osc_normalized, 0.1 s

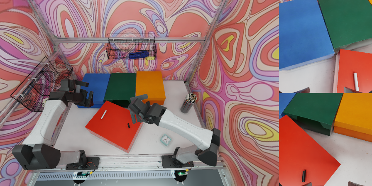R 211 -70 222, 62 18 -76, 30 -96 1, 73. L 320 290 224, 60 -19 -78, -29 -96 0, 73. Camera -123 -52 866, 64 -2 -77, -2 -100 0

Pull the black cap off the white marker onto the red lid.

done
